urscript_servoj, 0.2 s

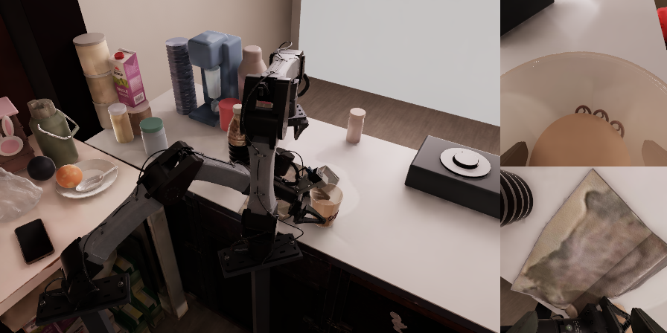R joints -32 96 89 -81 -2 -29, 264 -378 175, 4 1 -100, -5 -100 -1, 70. L joints -74 150 111 8 44 23, 70 -429 49, -49 -79 -38, -85 53 0, 90. Camera -616 -38 837, 75 -20 -63, -28 -96 -2
servoj([-0.5519, 1.6831, 1.5508, -1.4112, -0.0309, -0.5046]) # right
rq_move(61) # right
servoj([-1.2836, 2.6218, 1.9355, 0.1364, 0.7662, 0.4029]) # left
rq_move(6) # left

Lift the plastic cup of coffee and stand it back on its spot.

servoj([-1.2835, 2.6252, 1.9386, 0.1394, 0.7434, 0.3881]) # left
rq_move(13) # left
